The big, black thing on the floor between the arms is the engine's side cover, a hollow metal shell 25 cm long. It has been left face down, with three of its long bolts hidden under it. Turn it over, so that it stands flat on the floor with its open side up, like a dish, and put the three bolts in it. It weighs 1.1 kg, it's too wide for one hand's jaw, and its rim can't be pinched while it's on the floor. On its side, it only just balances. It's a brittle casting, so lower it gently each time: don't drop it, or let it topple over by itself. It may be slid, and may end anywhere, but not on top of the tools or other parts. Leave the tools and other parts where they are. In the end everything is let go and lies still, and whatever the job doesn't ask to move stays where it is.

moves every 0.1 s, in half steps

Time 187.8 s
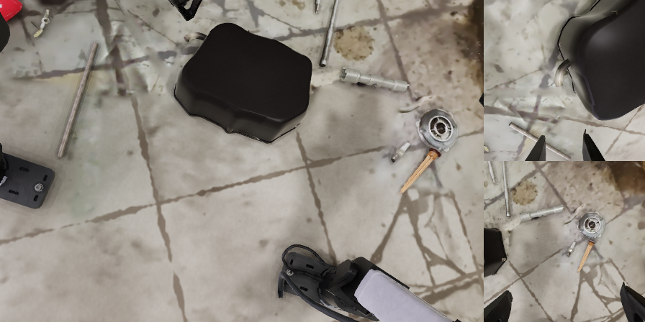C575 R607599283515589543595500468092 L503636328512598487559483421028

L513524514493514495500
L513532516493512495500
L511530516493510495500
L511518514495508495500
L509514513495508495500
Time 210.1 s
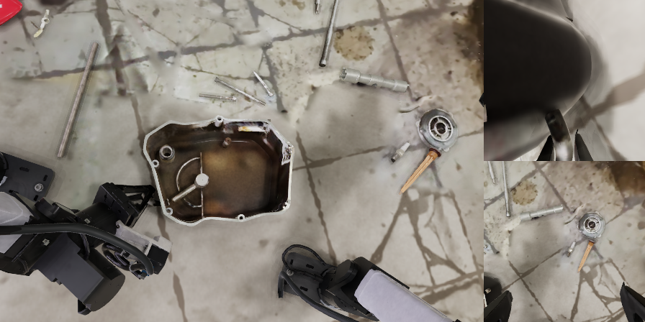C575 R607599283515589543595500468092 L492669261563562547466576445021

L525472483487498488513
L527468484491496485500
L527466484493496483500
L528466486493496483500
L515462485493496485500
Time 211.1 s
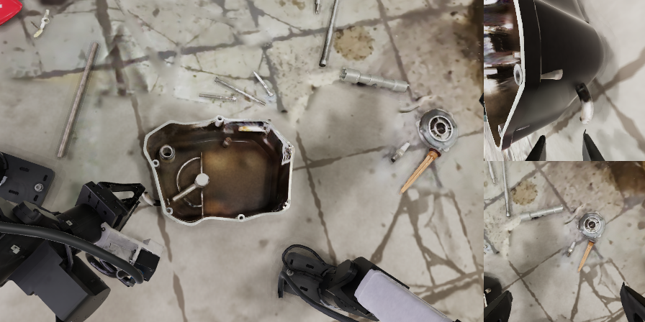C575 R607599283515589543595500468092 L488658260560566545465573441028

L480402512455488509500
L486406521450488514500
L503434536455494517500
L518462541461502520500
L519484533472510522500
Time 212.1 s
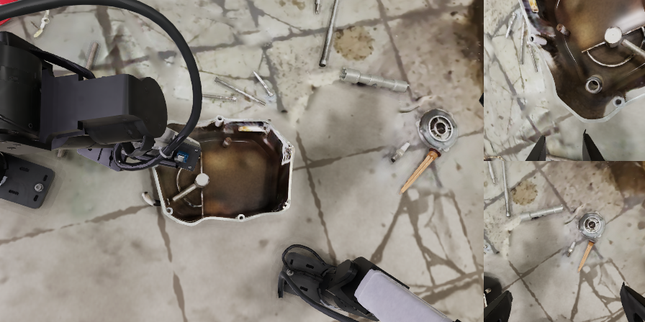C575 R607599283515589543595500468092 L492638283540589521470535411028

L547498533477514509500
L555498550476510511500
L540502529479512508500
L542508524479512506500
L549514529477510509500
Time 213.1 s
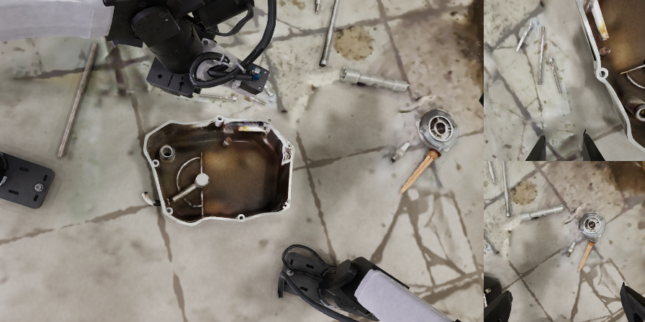C575 R607599283515589543595500468092 L511641303530596501468511406028

L544534526481504508500
L543530520483504505500
L542522518482504504500
L546524524482502504500
L536528517483502505500
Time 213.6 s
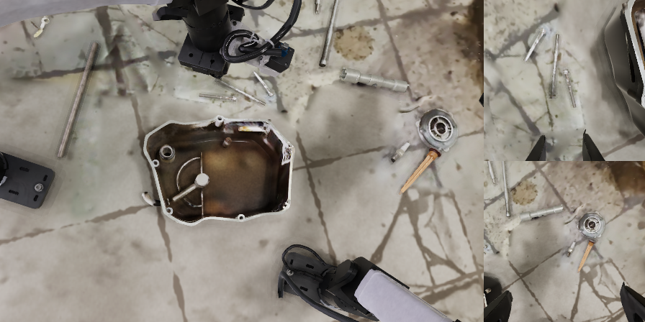C575 R607599283515589543595500468092 L519645310525597494468502405028

L531526512487504505500
L525520505488504502500
L521518504488504502500
L517518503488502502500
L519520504490502502500
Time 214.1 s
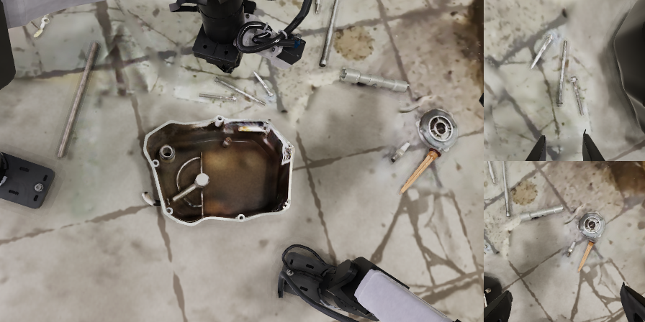C575 R607599283515589543595500468092 L523647313523597490469498405028

L517520503490502502500
L517522503488504502500
L515520501488504502500
L512520498490502502500
L509516494492502502500
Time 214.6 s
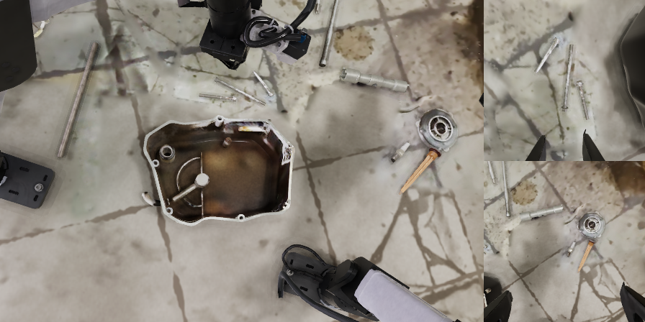C575 R607599283515589543595500468092 L525648315523597489469496405028

L507514493492502502500
L505516493492502502500
L504518491492502502500
L504518491492502502500
L503514493492502502500
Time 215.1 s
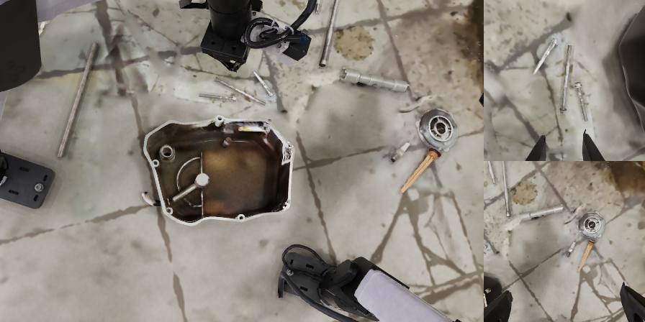C575 R607599283515589543595500468092 L525649315522597486469494405028

L503508495
hold
hold
hold
hold
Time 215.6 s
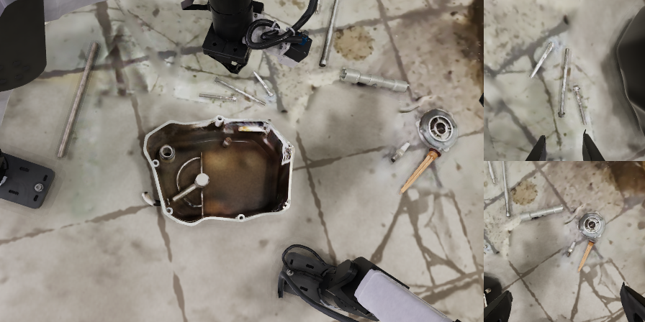C575 R607599283515589543595500468092 L526650314522596485468492406028

hold
L491514494501494504500
L483528487499486506500
L466552474496472513500
L454564462495462517500
L457542470499464515500
L468532474502470512500
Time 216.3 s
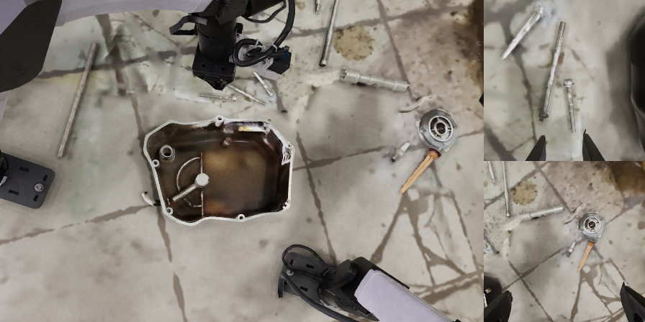C575 R607599283515589543595500468092 L520662311516597482482486403028

L478528480505474507500
L478532482505478507500
L481530485505484505500
L488522492505490503500
L491520494505494503500
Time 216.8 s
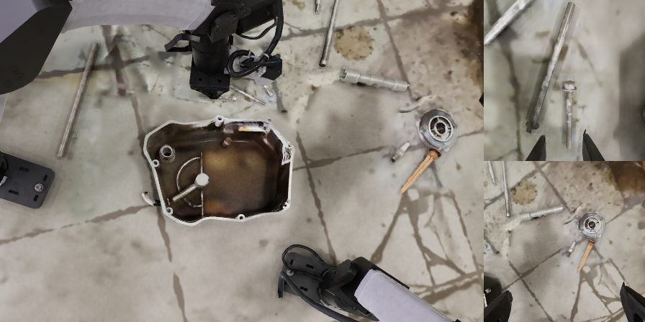C575 R607599283515589543595500468092 L519669309516597484492485401028

L493520493505496503500
L488524492505496505500
L486526491503496505500
L488528490504498507500
L488530490502498508500
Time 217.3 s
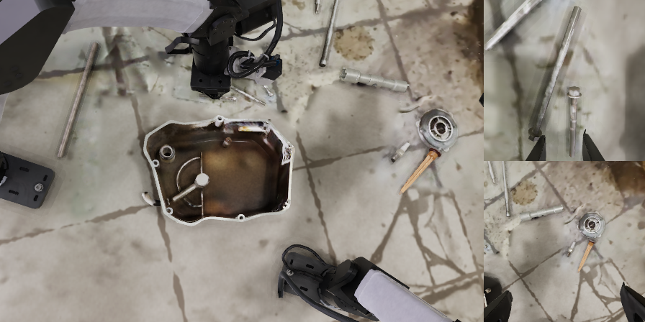C575 R607599283515589543595500468092 L520671310518597485493487401028

L490532492502498508500
L488528492502498508500
L488522490504498507500
L488518490503498505500
L488516490503498505500
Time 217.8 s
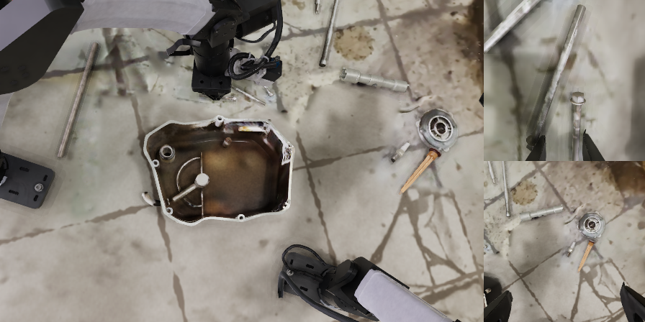C575 R607599283515589543595500468092 L520673310518597485493487401028

L485518489504498507500
L485516489504498507500
L488512492501498506500
L488512492
L488512492
L488512492
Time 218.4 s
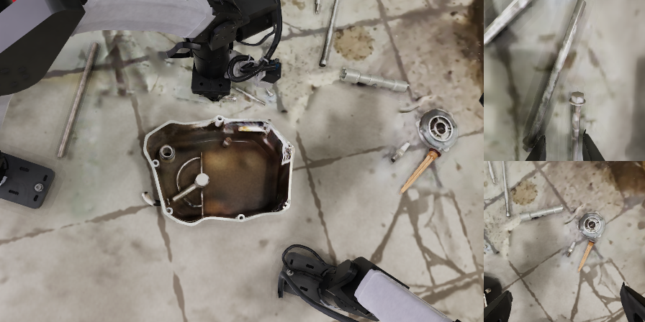C575 R607599283515589543595500468092 L520673310517598487493488401028

L488512492501498504472
L488512492501498504472
L488510490499500504491
L488508490
L488508490
L488508490
L488494490
L488478490
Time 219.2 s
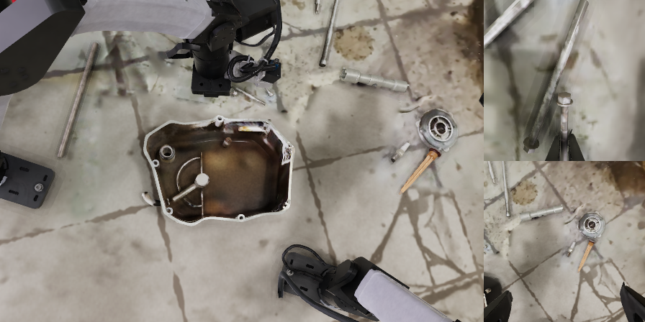C575 R607599283515589543595500468092 L519673310517598487494488401006

L493442485500500502496
L503404483503498495496
L525368474509496482496
L545338469516494468496
L549338449517492462496
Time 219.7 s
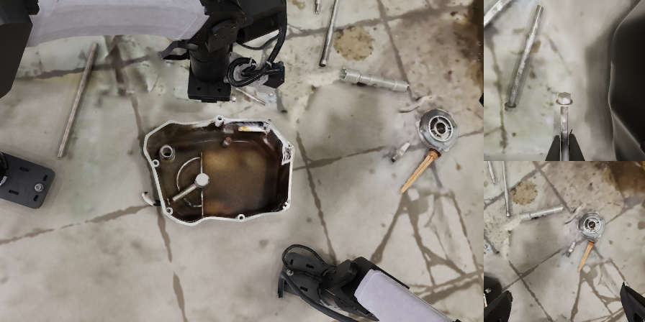C575 R607599283515589543595500468092 L517662303514598486494486401006

L544352434515490464496
L536394425512490469496
L530428425509488474496
L524454426508488478496
L516474425507486482496
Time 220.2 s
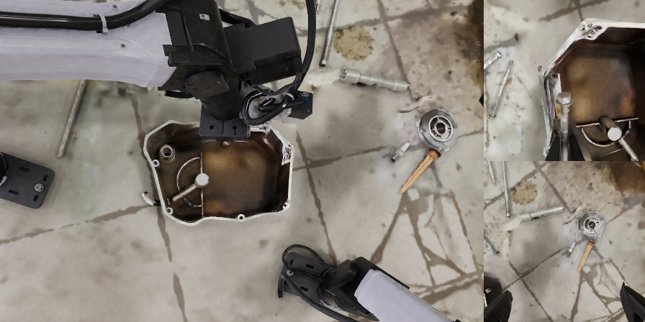C575 R607599283515589543595500468092 L526645284534594492493494400006

L516480427507486482496
L516480429508486480496
L517502444507486482496
L516524456507486484496
L506524478504486489496
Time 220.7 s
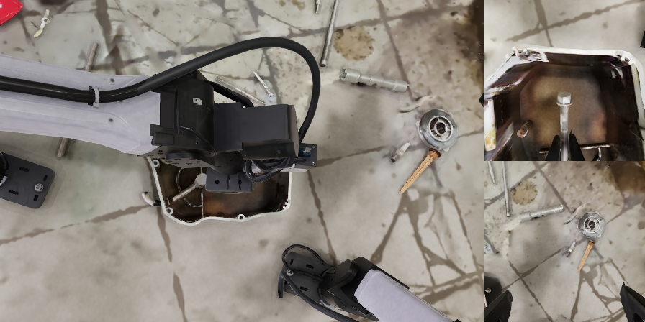C575 R607599283515589543595500468092 L530648269543590496495498400006

L501540496503488495496
L505550507503490495496
L504560507504494497496
L497564507
L495554505
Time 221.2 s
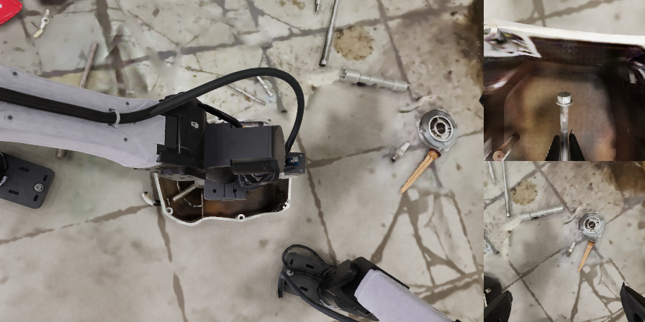C575 R607599283515589543595500468092 L531659268546589498499499400006

L499540504
L501530504
L501522504
L501518504
L501518504
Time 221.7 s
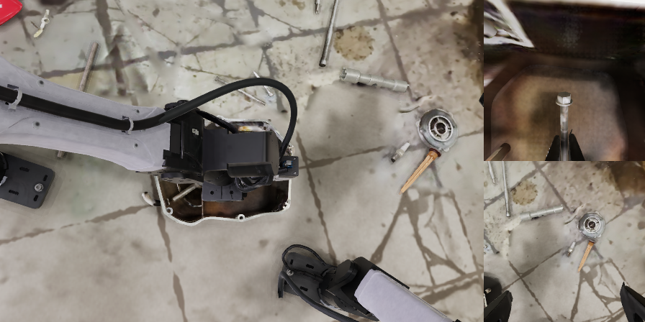C575 R607599283515589543595500468092 L530666268545589498499499400006

L501518504
L499518504
L501518504
L501512504
L501508504
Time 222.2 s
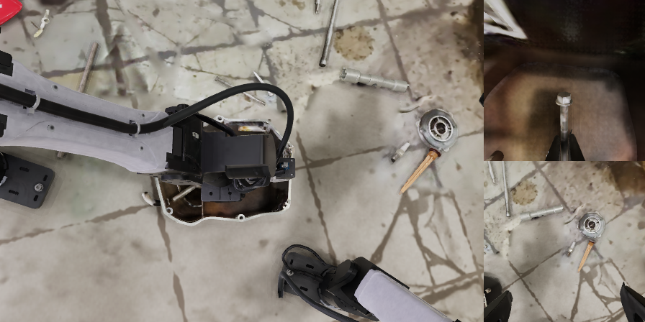C575 R607599283515589543595500468092 L530669268545589498499499400006

L501502504
L503500504
L503500504
L503500504
hold
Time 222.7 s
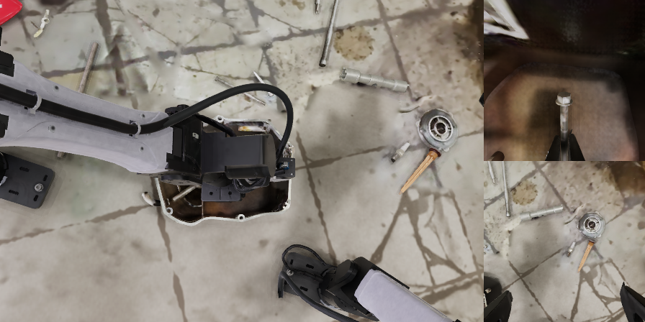C575 R607599283515589543595500468092 L530669269545589499499499400006

hold
hold
hold
hold
L500500500500500500514
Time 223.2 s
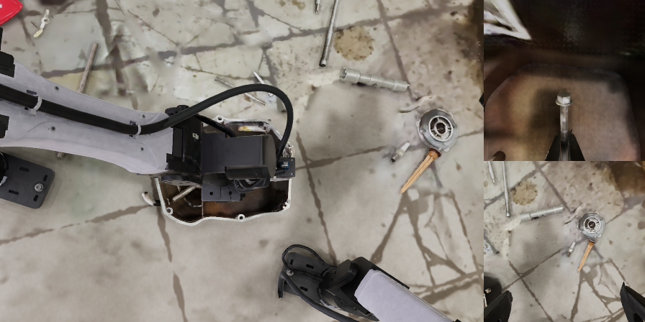C575 R607599283515589543595500468092 L530669269545589500500500400007

L498500500500500500513
L500500500500500500509
hold
hold
hold
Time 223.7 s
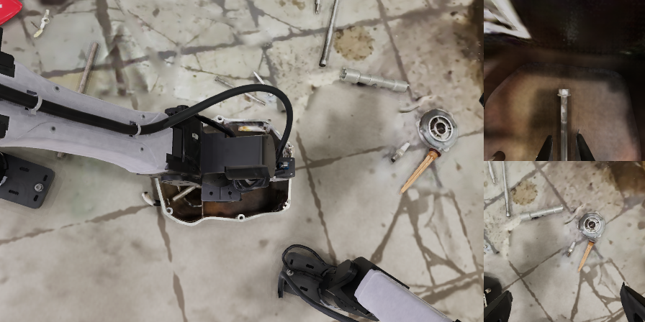C575 R607599283515589543595500468092 L530670269545589500500500400017

L500480500
L500462500
L504418499
L520368498500500492500
L536332509500502482505
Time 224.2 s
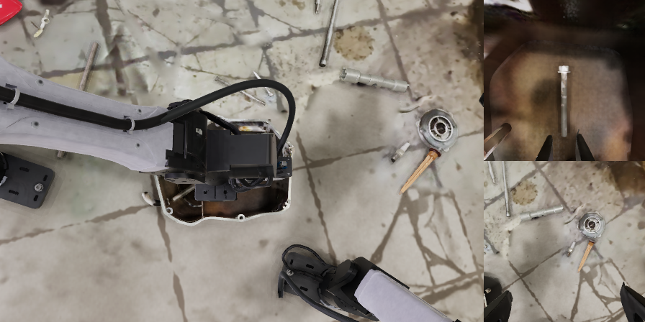C575 R607599283515589543595500468092 L525667269536593500500500400017

L539364511500502478505
L528378519501506484500
L513414544501514494500
L518424572501520494500
L520436582501524494500
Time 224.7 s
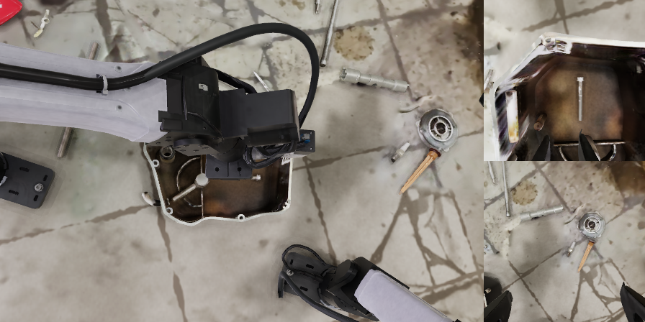C575 R607599283515589543595500468092 L529649275538592500498501400021

L516452578499530496505
L515470575498534500505
L512480579498536502500
L515480556500532498500
L515486556499534496500
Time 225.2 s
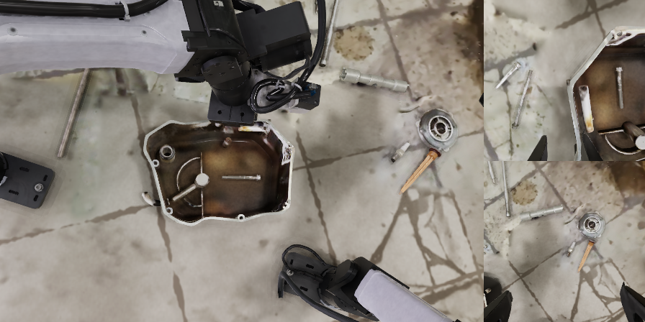C575 R607599283515589543595500468092 L529646293533594496485501401026

L512496559500534498500
L509504567498532498500
L508526560498530498500
L509538547500530498500
L508552539500528498500
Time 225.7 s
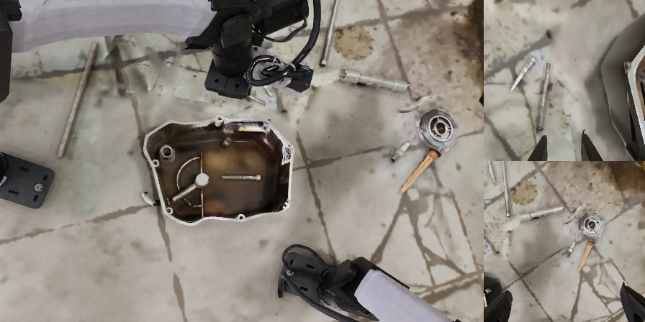C575 R607599283515589543595500468092 L528653304527596492473499404026

L512532528499522494500
L505538524497518496500
L504544520497516496500
L500556518496516499500
L492548512494512501500
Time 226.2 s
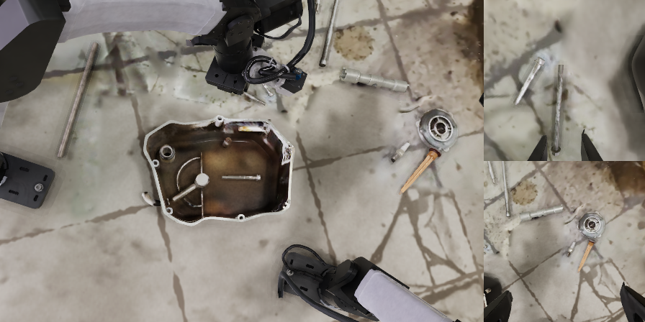C575 R607599283515589543595500468092 L530664310526596491463501407026

L495540505494510499500
L500530502493508497500
L500530500493506497500
L496530501493504497500
L496526501493504497500
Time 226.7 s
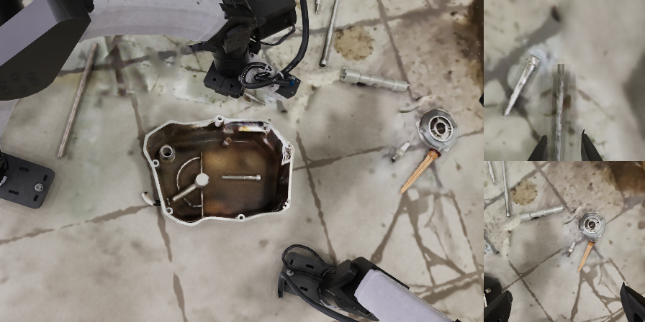C575 R607599283515589543595500468092 L530670311526596491461501408026

L496516501494504499500
L498516500494504499500
L500516502493502497500
L502518502493502497500
L500518502493502497500
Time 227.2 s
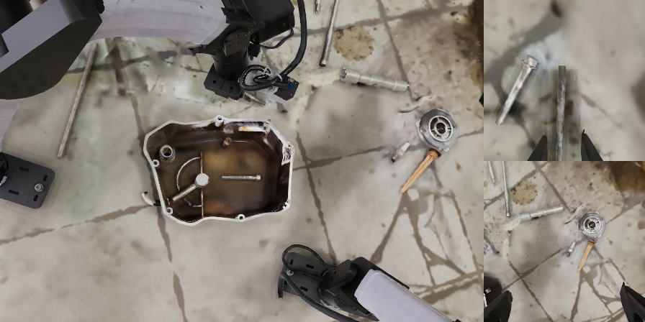C575 R607599283515589543595500468092 L530673311526596490461501408026

L498512500493502497500
L498508500493502497500
L496508499494502499500
L496508499494502499500
L496508499494502499500
L496508499494502499500
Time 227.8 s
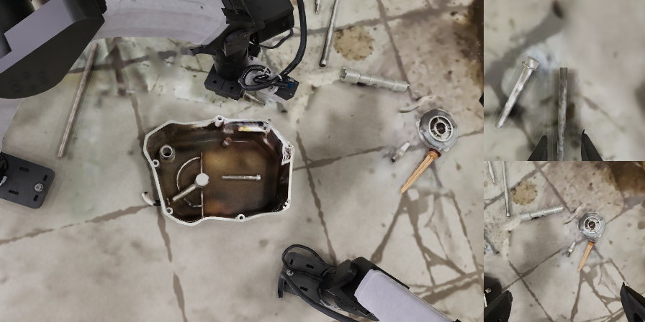C575 R607599283515589543595500468092 L530674311527596490461501408026

L496508499494502499500
L496508499
L496506499
L496506499
L496508499
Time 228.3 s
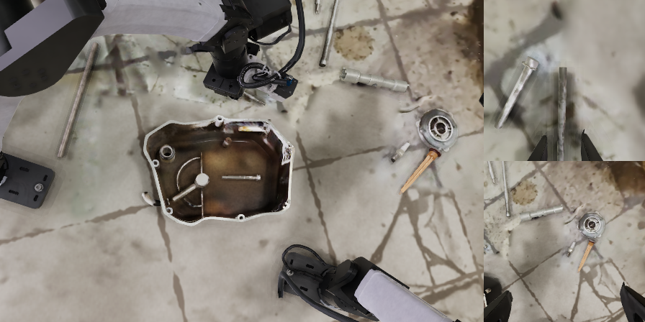C575 R607599283515589543595500468092 L530674311528595487460500408026

L496506499
L496506499
L496506499500500502474
L496508499500500502474
L493508495499500504492
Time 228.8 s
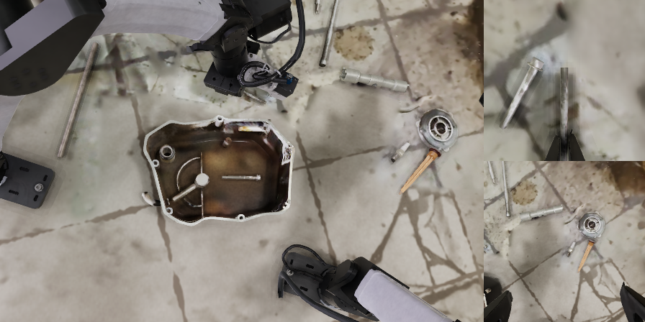C575 R607599283515589543595500468092 L531674312529595488460500408006

L493506493
L493506493
L493506493
L493492493
L493478493
L496442489500498502496
L501406485500496500496
L511366475504486489496
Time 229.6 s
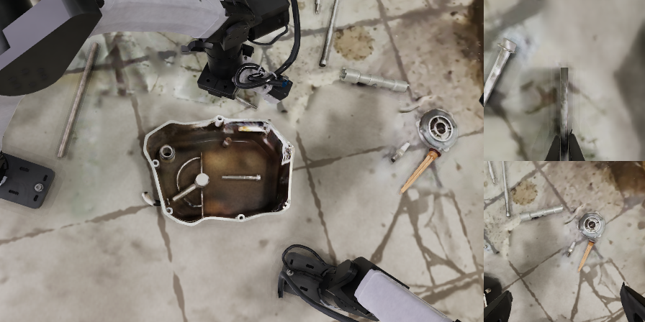C575 R607599283515589543595500468092 L526673309521596483460493408006

L529330472510476478496
L539342480513480473496
L536346464511474471496
L527358452509468474496
L518376429507464474496
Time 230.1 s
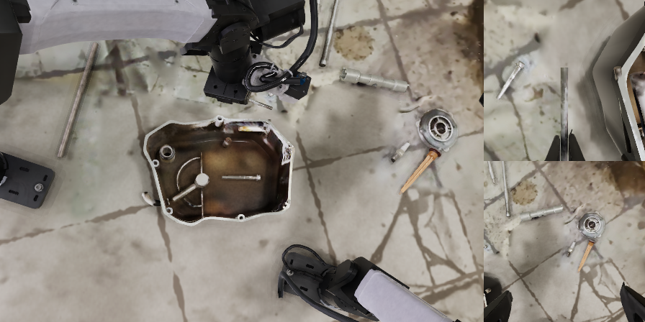C575 R607599283515589543595500468092 L529653300530595488471496404006

L510398416505464476496
L505424422502464479496
L504444426502462481496
L504452426502462481496
L503458422500466482496
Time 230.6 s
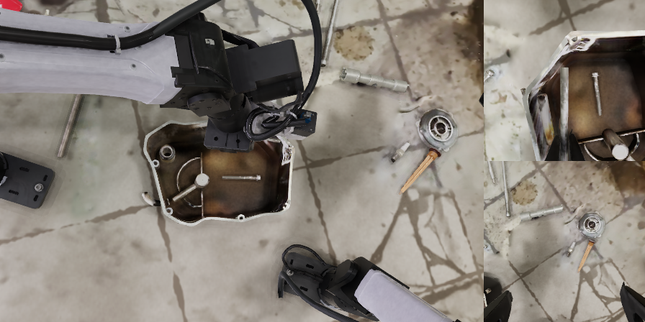C575 R607599283515589543595500468092 L529649281537593493485498401006

L507480444500468482496
L511500463502470481496
L509498482503476485496
L509508494504482489496
L517514503504486487496
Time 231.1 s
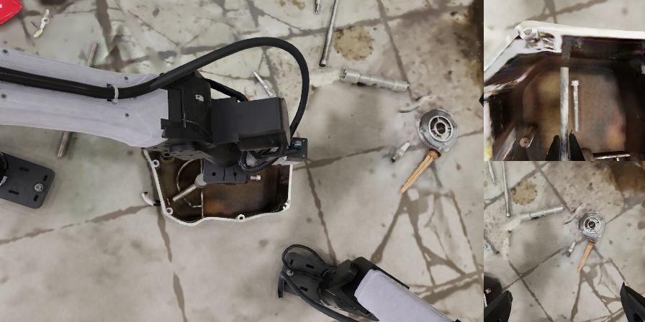C575 R607599283515589543595500468092 L530656273542591496496498400006

L515524503504490489496
L507516503503492495496
L508508500503494495496
L515500501504494491496
L515502501504496491496
